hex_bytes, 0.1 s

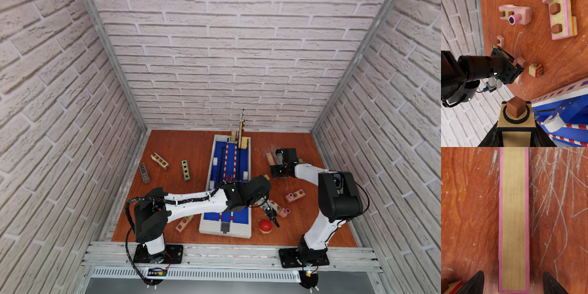R 322 860 523, -7 87 48, 99 0 14, 56. L 187 696 346, 57 61 56, -61 76 -21, 31. Camera 890, 1 78 63, 100 -1 0

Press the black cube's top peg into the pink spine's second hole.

7F77FE82B80080080063B800800800800800800FFF
